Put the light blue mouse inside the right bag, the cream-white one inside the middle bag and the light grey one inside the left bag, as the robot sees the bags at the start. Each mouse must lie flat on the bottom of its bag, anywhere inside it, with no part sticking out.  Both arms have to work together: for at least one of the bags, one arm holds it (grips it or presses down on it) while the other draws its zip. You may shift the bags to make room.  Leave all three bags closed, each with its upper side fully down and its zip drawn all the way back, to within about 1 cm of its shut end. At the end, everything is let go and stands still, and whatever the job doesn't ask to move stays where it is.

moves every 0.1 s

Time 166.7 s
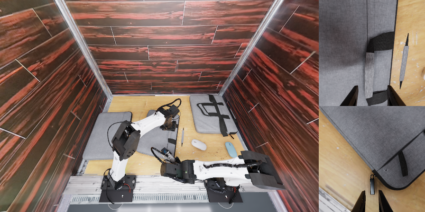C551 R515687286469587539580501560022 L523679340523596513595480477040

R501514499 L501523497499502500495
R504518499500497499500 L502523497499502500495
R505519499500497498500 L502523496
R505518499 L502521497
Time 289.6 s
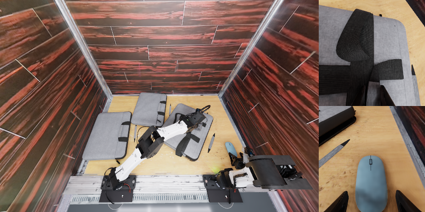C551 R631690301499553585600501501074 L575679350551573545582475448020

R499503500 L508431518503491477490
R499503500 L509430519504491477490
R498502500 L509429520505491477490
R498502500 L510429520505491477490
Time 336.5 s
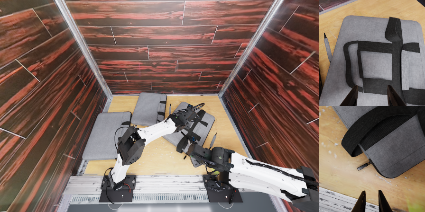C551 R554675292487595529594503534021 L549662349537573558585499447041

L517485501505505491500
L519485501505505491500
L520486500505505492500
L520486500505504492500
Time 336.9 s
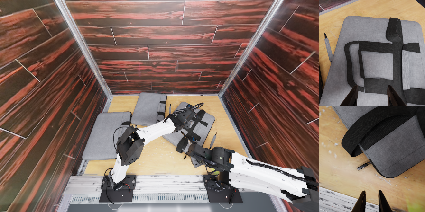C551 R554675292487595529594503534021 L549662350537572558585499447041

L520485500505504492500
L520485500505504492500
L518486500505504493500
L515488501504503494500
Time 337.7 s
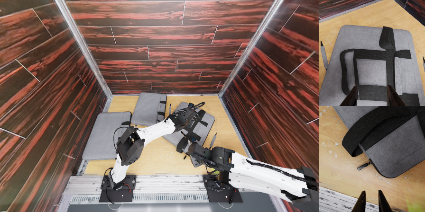C551 R554675292486595529594503535021 L553658351544567560583495445041

hold
hold
hold
hold
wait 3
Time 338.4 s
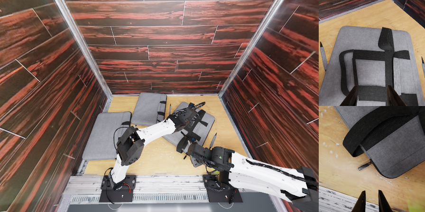C551 R554675292486595529594503535021 L554658351544566560583495445041

L499502500
L498503500
L498503500
L499503500
L499503500
L499502500
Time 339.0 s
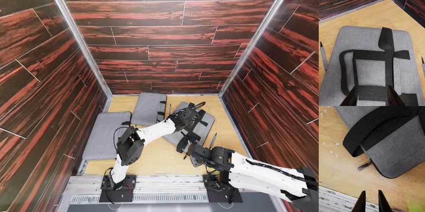C551 R554675292486595529594503535021 L553658351544567560583495445041

L499502500
hold
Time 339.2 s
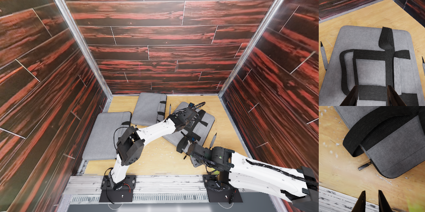C551 R554675292486595529594503535021 L553658351544567560583495445041

done
